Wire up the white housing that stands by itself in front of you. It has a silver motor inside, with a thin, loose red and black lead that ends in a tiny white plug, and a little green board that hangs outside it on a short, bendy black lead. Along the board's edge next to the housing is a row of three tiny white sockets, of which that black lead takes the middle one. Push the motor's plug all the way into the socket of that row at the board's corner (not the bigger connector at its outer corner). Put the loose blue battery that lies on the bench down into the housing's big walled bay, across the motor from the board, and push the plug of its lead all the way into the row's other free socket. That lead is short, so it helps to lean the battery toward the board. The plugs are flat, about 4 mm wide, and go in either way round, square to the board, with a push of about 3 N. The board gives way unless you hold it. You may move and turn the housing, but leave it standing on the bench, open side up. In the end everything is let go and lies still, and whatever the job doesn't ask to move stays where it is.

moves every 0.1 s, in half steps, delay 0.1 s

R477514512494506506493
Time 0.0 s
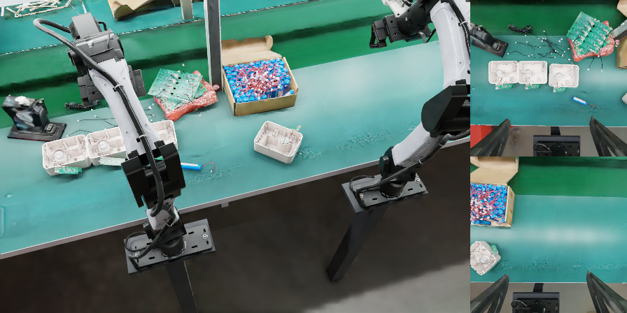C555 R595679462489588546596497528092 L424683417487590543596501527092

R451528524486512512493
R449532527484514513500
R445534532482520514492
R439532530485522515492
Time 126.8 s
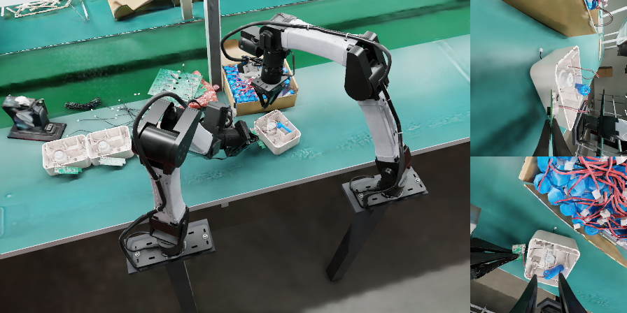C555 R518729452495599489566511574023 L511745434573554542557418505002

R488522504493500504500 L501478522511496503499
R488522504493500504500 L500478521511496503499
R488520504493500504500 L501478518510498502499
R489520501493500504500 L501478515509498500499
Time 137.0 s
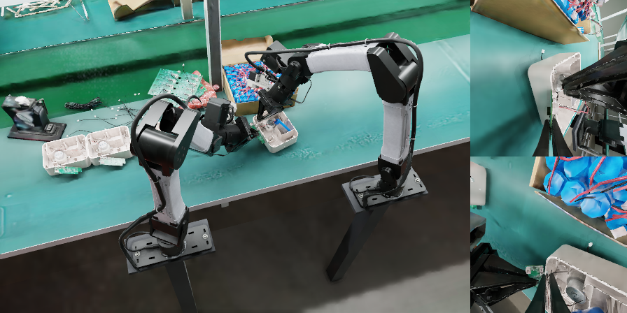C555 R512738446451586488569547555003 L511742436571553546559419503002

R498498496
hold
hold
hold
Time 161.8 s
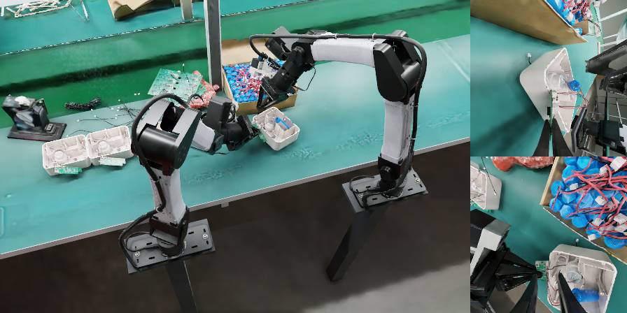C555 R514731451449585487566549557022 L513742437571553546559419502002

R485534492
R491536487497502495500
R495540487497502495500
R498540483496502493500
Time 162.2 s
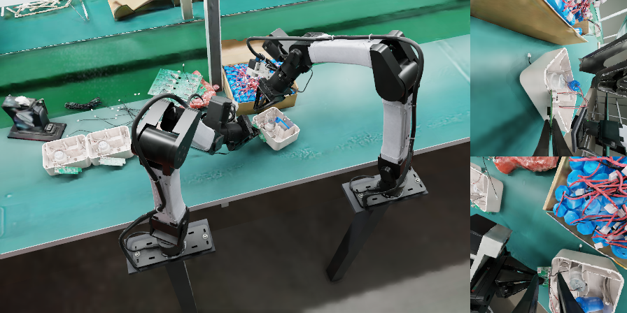C555 R511732451447584488566549557020 L513742437571553546559419502002

R502542478495502491500
R502540478496502493500
R504540478496502493500
R505534479496502493500
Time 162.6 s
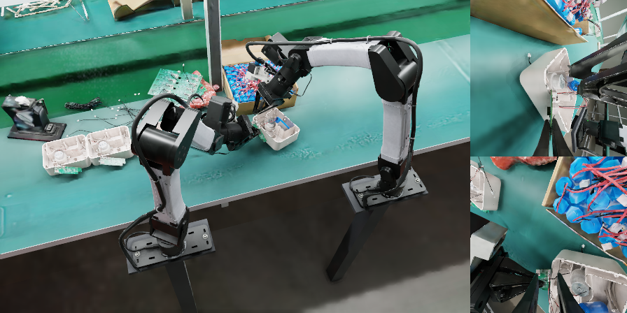C555 R511734449448584487566550557020 L513742437571553546559419502002

R503526485499502494500
R502522487499502494500
R502518490
R502518490
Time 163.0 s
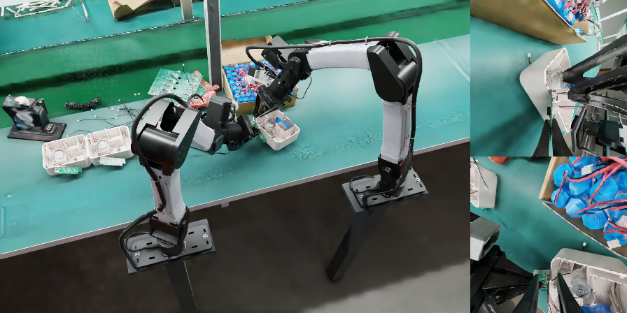C555 R511736448448584486566550556020 L513742437571553546559419502002

R502518490
R502518490
R503516494
R504512498
R503508501
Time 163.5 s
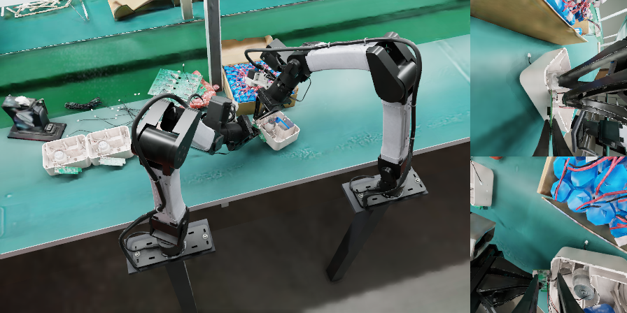C555 R511737447450585486567549556020 L513742437571553546559419502002

R500504500
hold
hold
hold
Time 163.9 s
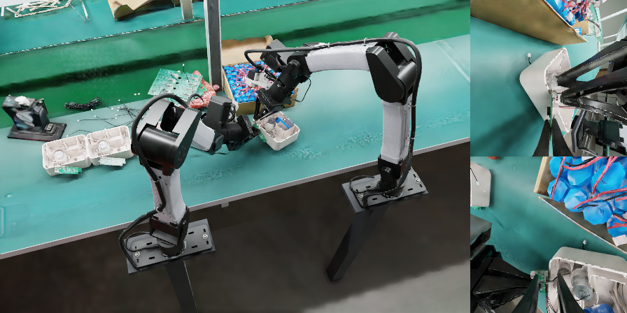C555 R512738447450586487568548556020 L513742437571553546559419502002

hold
R501502497500500500495
R500502496500500500495
R502502495500500500494
R501498497500500500495
R499496498
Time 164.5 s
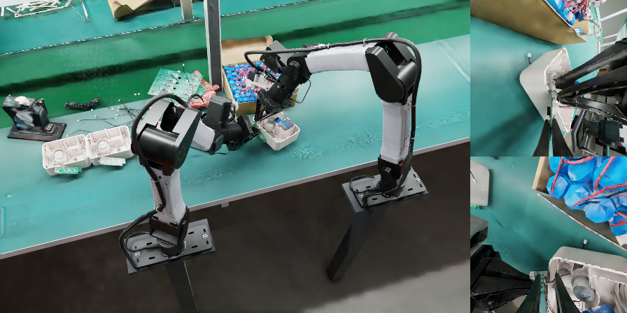C555 R512739447451586487568548556014 L513742437571553546559419502002

R499494498
R499494498
R499494498
R499494498501500502487
R499494498501500502487
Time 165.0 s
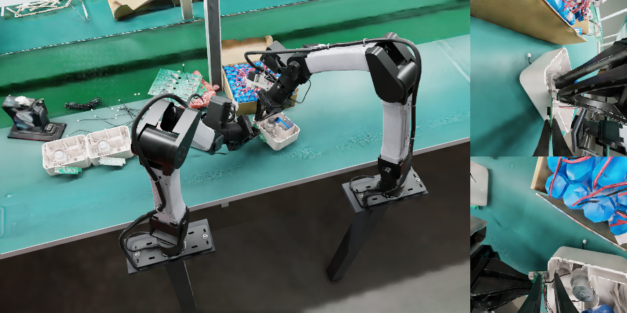C555 R512739446451586486568548556008 L513742437571553546559419502002

R501496502
R502496504
R502496504
R502496504
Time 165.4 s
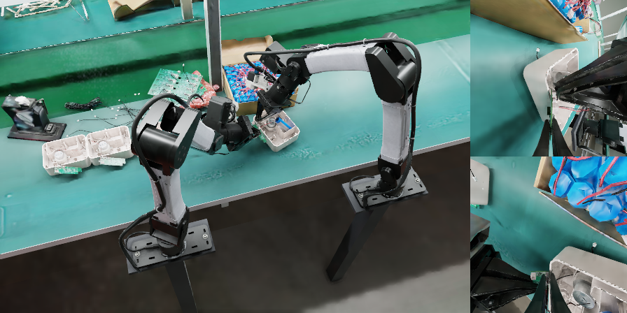C555 R511739446451586486568548556003 L513742437571553545559419502002

R502496504
R501496502
R500496500
R501496502
R501496502
R500496500
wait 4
R500498500498500501515
R500498500498500501515
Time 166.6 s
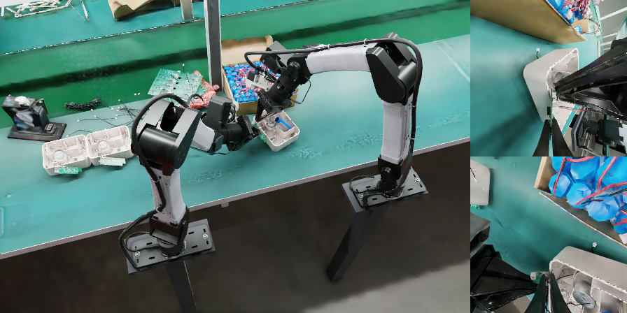C555 R512738446450586487568548556005 L513742437571553545559419502002

R500498500498500501511
hold
hold
hold
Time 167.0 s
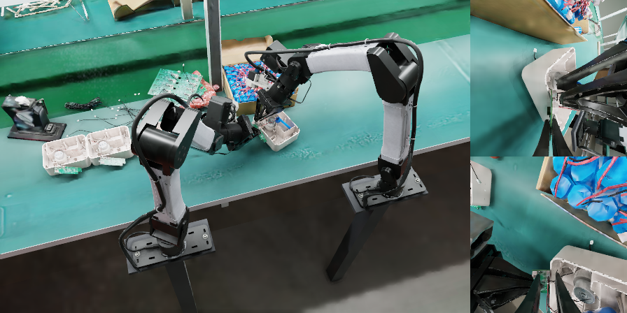C555 R512738446450586487568548556016 L513742437571553546559419502002

R499502498495490496500
R500500500493482490500
R490496507494474492500
R483502511494470494500
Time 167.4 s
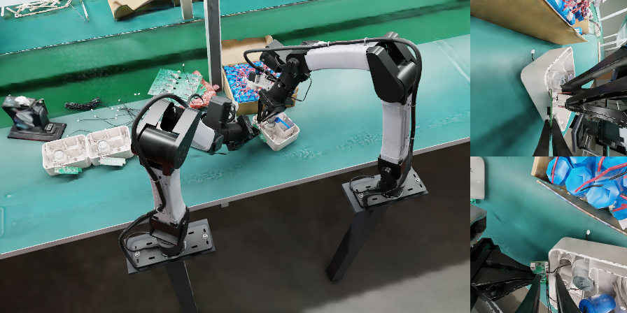C555 R513737445456588482569546556016 L513742437571553546559419502002

R485508510494470494500
R485512510495470496500
R486512512497478499500
R488512511499486503500
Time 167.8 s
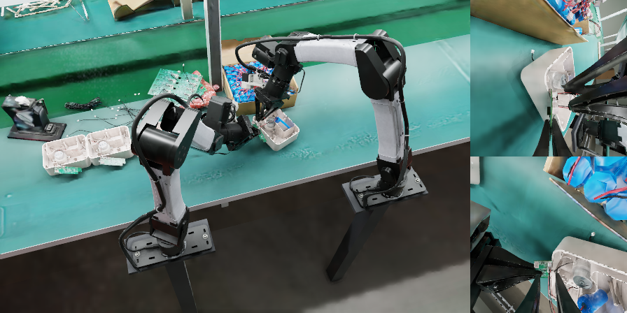C555 R513736445464589473564545562016 L513742437571553546559419502002

R491510509500492504500
R492510506499494503500
R494510506
R494510506
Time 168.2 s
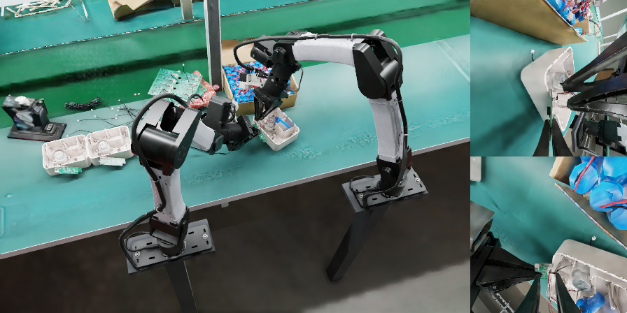C555 R512737446464589472562545565016 L513742437571553546559419502002

R496510505
R497508504
R496502502
hold
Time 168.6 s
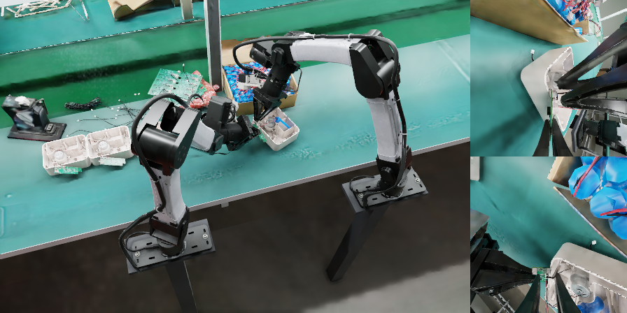C555 R512738446464589471560546565016 L513742437571553546559419502002

hold
hold
hold
R502502499494496492500
R503502501488490486500
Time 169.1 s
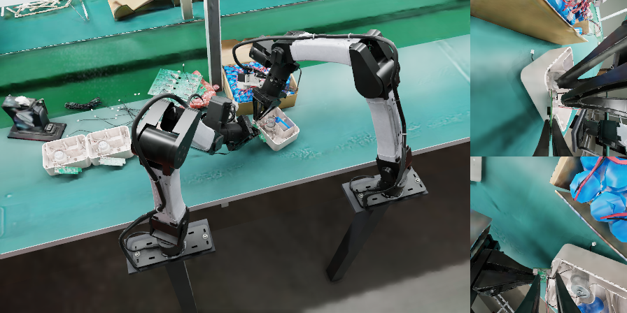C555 R511737446464589470560546565016 L513742437571553546559419502002

R498504505493492490496
R497504506
hold
R499496503
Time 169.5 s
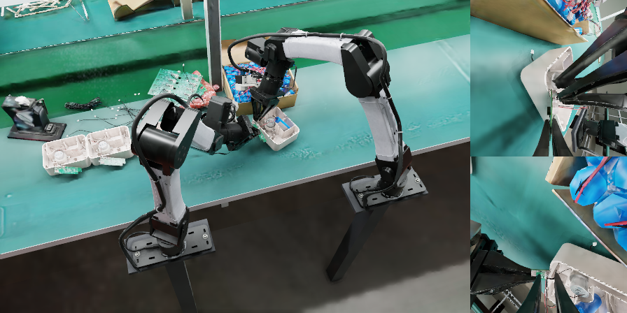C555 R511738447470589465561546565014 L513742437571553546559419502002

hold
hold
hold
hold
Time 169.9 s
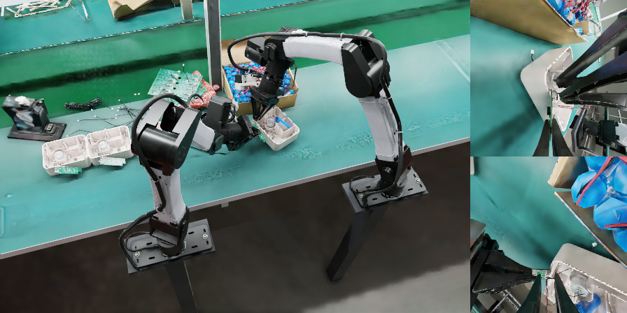C555 R511738447470589465560546565014 L513742437571553546559419502002

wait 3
R502500499500500500486
R502500499500500500486
hold
hold
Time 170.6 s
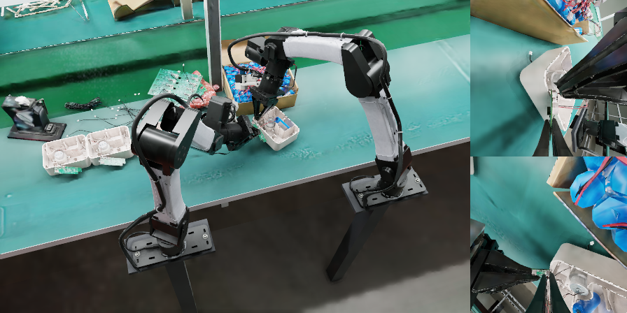C555 R511738447470589466560546566003 L513742437571553546559419502002

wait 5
R499502498 L503498501
R497504499 L503496501
R496508497 L504494500
R494510497 L507492501
R494514497 L507490501
R491516496 L508486502
R491518496 L508486502
R489520497 L511484503
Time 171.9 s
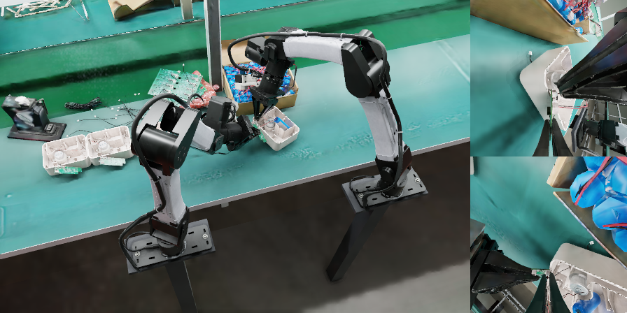C555 R511738447470589465560546565002 L513742437571554546559420503002

R490520498 L511484503
R493518499 L511482503
R493516499 L511482503
R493516499 L511480503
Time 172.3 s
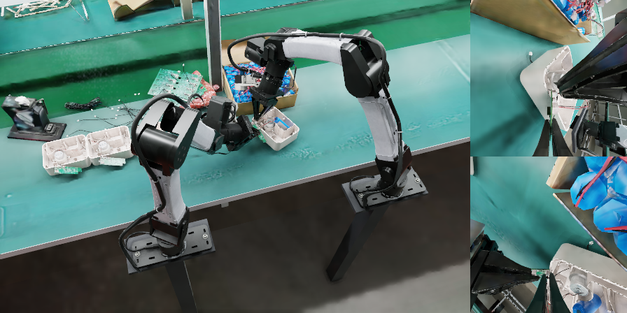C555 R511738447470589465560546565002 L512742437570555546560420504002

R493516499 L511480503
R493516499 L511482503
R495514498 L511480503
R496512500 L512480505505502497499
R497510499 L512480505505504497499
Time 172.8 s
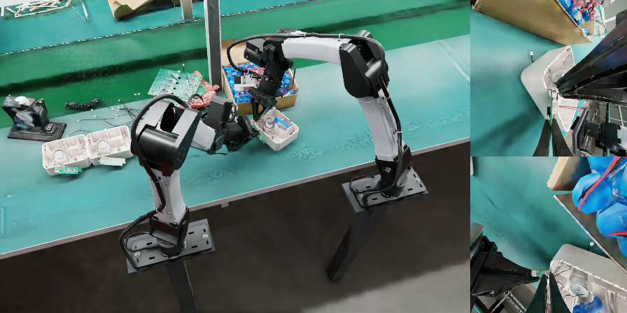C555 R510739447469588465560547565002 L512743437569556546561421506002

R498508501 L512478505507504496499
R500508500 L512478505507504496499
R500506500 L512478505507504496499
R500506500 L511478503507504496499
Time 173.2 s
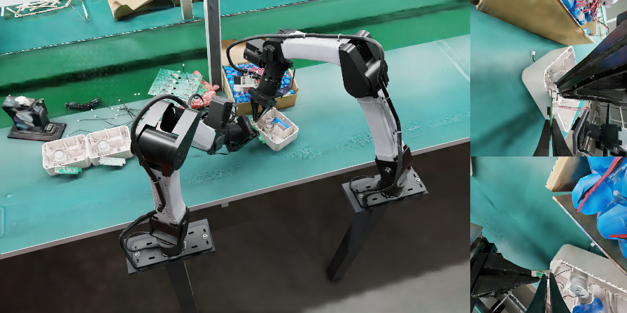C555 R510739447469588465560547565002 L512743437568557546561421507002

R500506500 L511480503507504496499
R500506500 L511480503507506496499
R500506500 L511480503507506496499
R499506498 L511480503506506494499
R499506498 L511482503505504497499
R499506498 L511482503505504497499
R500506500 L511482503505504497499
R499506498 L508482502504504495499
R499506498 L508482502504504495499
R499506498 L508484502504504495499
R499506498 L508484502504504495499
R499506498 L508484502505504497499
R499506498 L508484502505504497499
R499506498 L508484502504504495499
R499506498 L508484502504504495499
R500506500 L508484502504504495499
R499506498 L508484502505504497499
R502504499 L508486502505504497499
R504502498 L506488503504504495499
R504498500 L504490503504504495499
R506496499 L504494503504504495499
R509494500 L501494502504504495499
R509492500 L501496502504504495499
R509492500500498500514 L501498502504504495499
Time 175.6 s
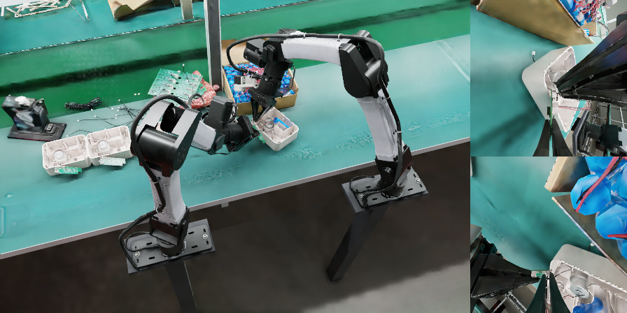C555 R510739447469588465561547564002 L512743437568557547561421507002

R508494498500498500513 L500498500504504498499
R507496496500498500509
R503496494 L492510498
R503496494 L492510498
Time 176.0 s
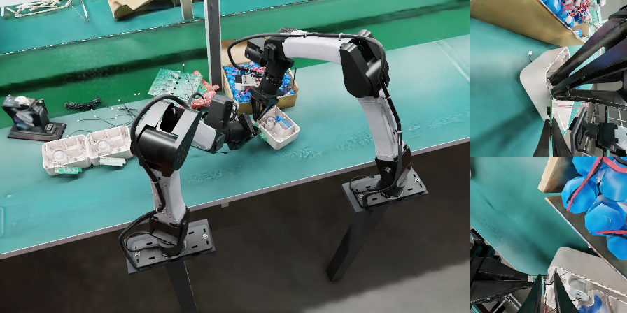C555 R511739448470589466561546564013 L513741438570554547560420504002

R503496494 L494510497
R506490494 L492512498
R508484498 L492512498
R512474501 L492514498
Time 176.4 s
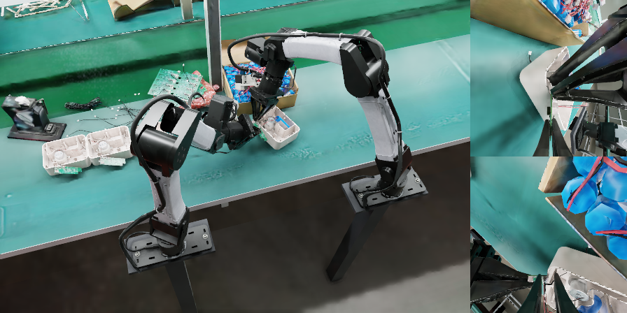C555 R511739448470589466561546564013 L513741438570554547560420503002

R514466504 L492514498
R514458509501496502506 L490516498
R511454512502496504506 L487520500493494504499
R508454511503496505500 L484526500491492505499
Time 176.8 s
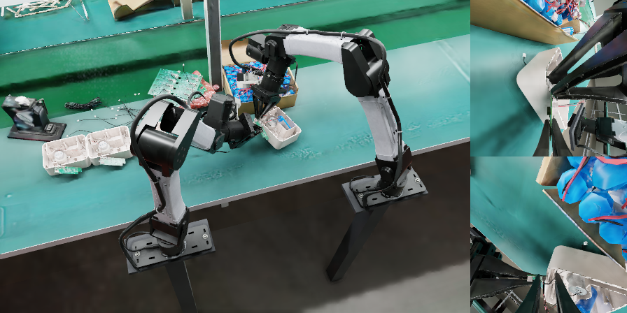C555 R513736448472589465562545564016 L515739438573550545558418497002

R506458511507506512500 L479532500489488506499
R505460509511516517500 L478536498488488507499
R510456506513524520506 L480536497488488507499
R517446502511530521506 L484534495488490507499
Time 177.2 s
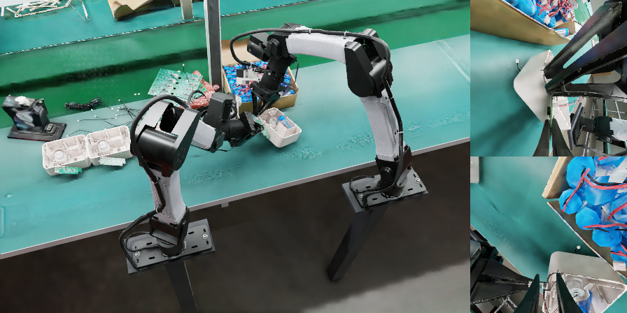C555 R511736450466589470561545565019 L515738438574550546557418496002

R520438503511534521505 L484534495489490506499
R521436505511536521500 L486532494489492506499
R520444503508526514500 L486530491489494506499
R522454502502518508500 L489526492491496505499
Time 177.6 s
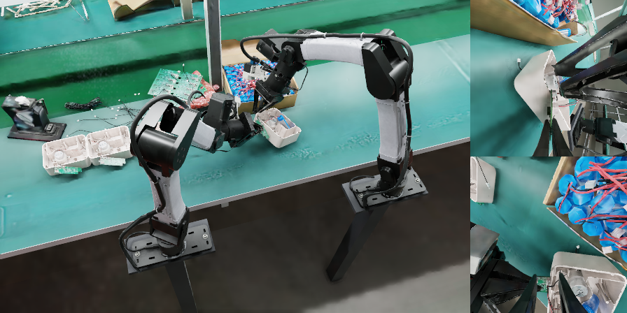C555 R511733450454587483565547560024 L514738438573550546557418498002

R517462502500510504500 L490524494493496504499
R515464503503506505500 L493518495495498503499
R514462506503506505500 L496514497
R514462506504504507500 L499508498
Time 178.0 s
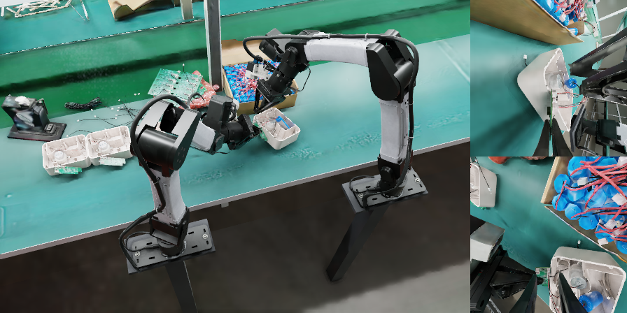C555 R512732450453587484568547556024 L513740437572552546559419501002

R513466502503504505500 L499506498
R508478498
R504494495
R503502496
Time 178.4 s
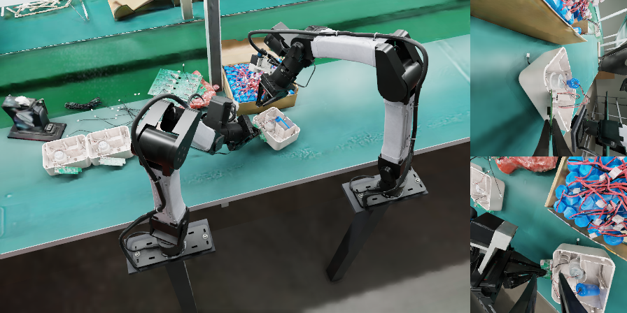C555 R513727451450586487567548556024 L513741437571553546559419502002

R501502497
hold
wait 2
L497504499
L494508497501500497499
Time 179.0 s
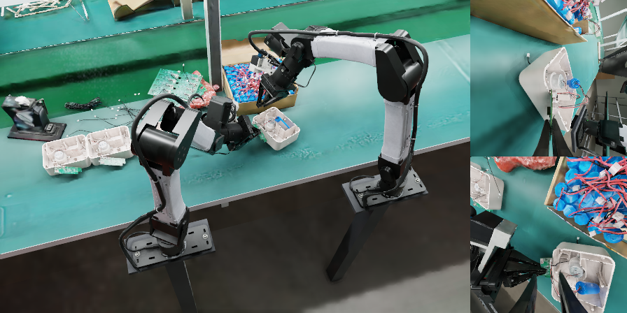C555 R514727451450586487568548556024 L513742437571553546559419502002

L494508497
L494506497
L494504497504502495499
L494504497503504496499
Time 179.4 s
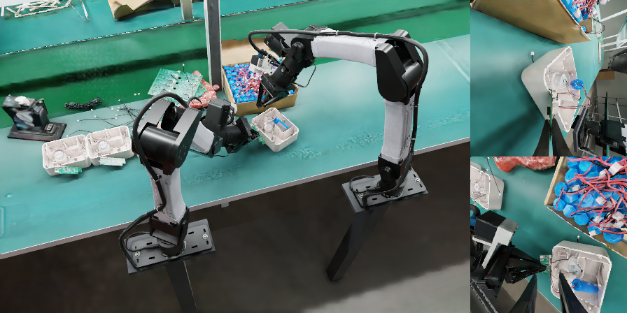C555 R514727451450586487568548556024 L512743436571553547559419502002

L496506497
L497506499503504496499
L499506498
L499506498
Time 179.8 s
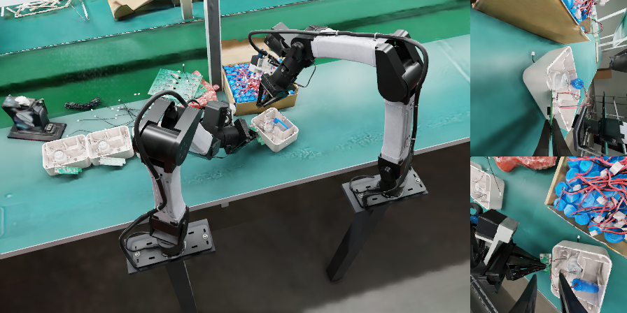C555 R514727450450586486568548556024 L511744436573551547557418501002

L500506496
L500504496
L500504496
L500504496
L501504497
L501504497
L501504497
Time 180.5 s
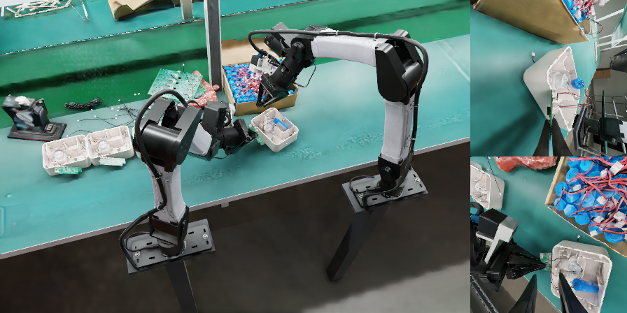C555 R514727450450586486568548556024 L511744436573550547556417500002

hold
hold
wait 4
L501502497498500501515
L501502497498500501515
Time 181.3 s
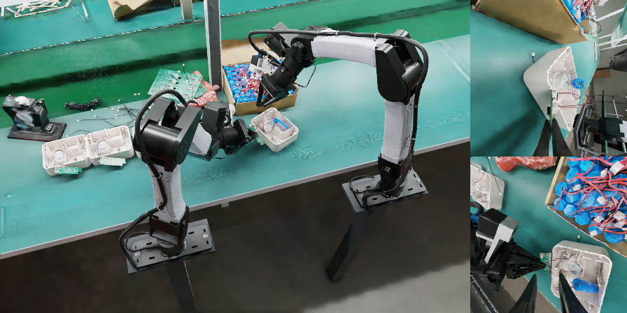C555 R514727450450586486568548556024 L511744436573550546556417500004

L502500499500500500510
L503486505
L503486505
L503486505
L496486502
L490486498
L482480492504500498508
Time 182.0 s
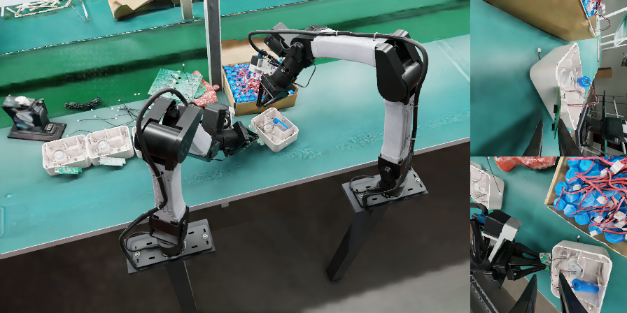C555 R514727450450586486568548556024 L510746435573552545557418502016

L472474486504500498508
L463456481506500499510
L461442478506502499507
L464428479508504498510
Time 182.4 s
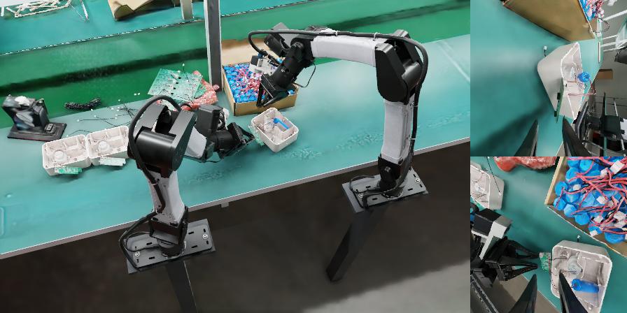C555 R514727450450586486568548556024 L505744432571553545558419505028

L467420481510504497507
L483440489510504497500
L494458501512504496500
L500476504507504496500
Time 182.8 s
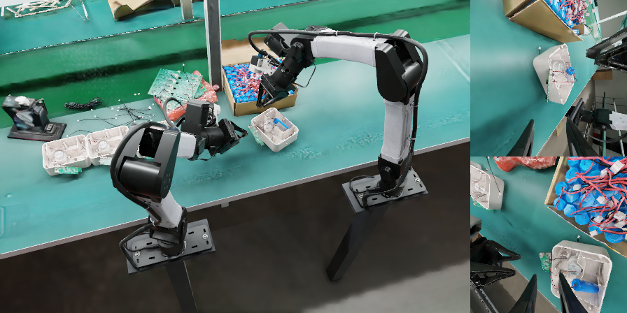C555 R514727450450586486568548556024 L500736429571553546558419504036

L500482504505504497500
L500482504505504497500
L500482504505502497500
L501482506
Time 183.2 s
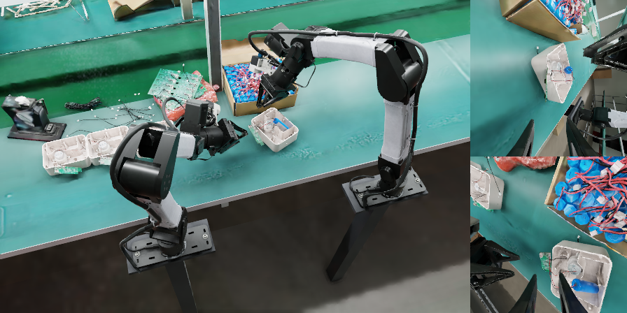C555 R514727450450586486568548556024 L500735429572552545557418503036

L501484506
L501488506
L501490506
L500492504
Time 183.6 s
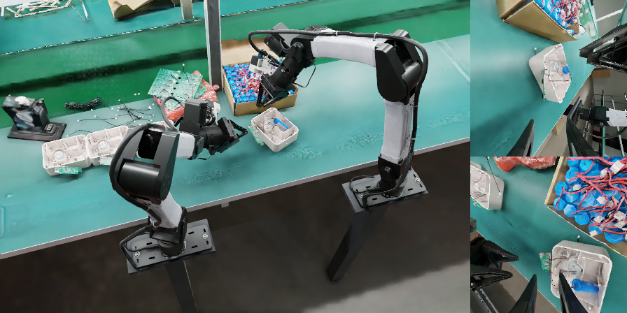C555 R514727450450586486568548556024 L500734429573551546557418501036

L500494504
hold
hold
hold
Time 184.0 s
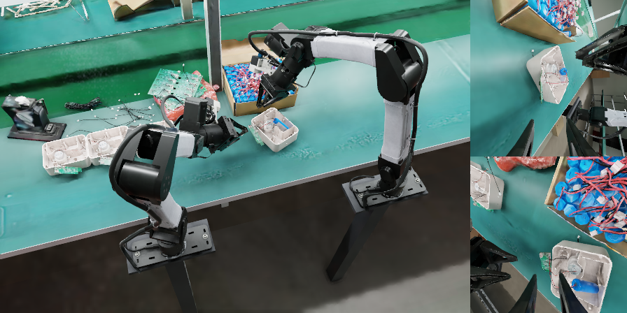C555 R514727450450586486568548556024 L500733430573550546557418500036

hold
hold
hold
hold
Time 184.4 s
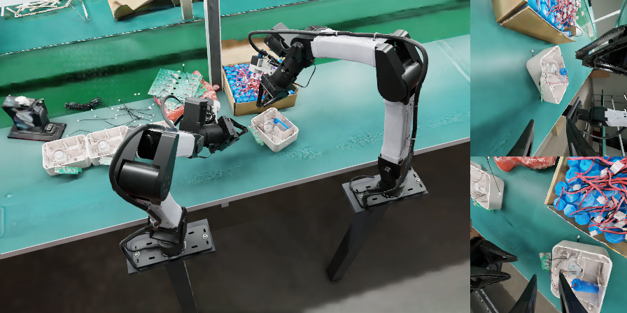C555 R514727450450586486568548556024 L500733430573550546557418500036

hold
hold
hold
hold
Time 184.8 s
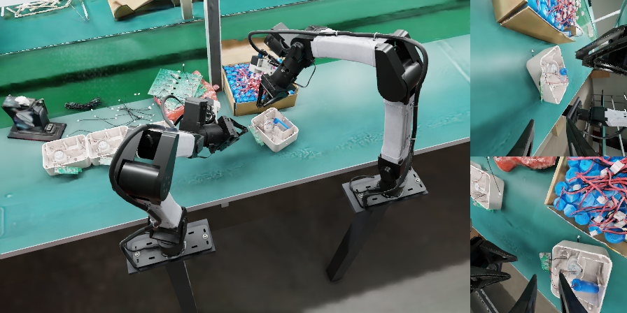C555 R514727450450586486568548556024 L500733430573550546557418500036

hold
hold
hold
